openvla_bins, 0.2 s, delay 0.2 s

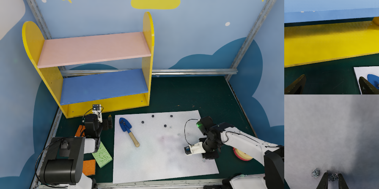R 315 308 859, -1 65 76, -9 -75 65, 15. L -227 123 941, 0 -39 92, 100 -1 -1, 92. Camera 875, 2 -64 -77

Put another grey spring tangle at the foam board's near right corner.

128 128 128 128 128 128 29 128 128 128 128 128 128 255
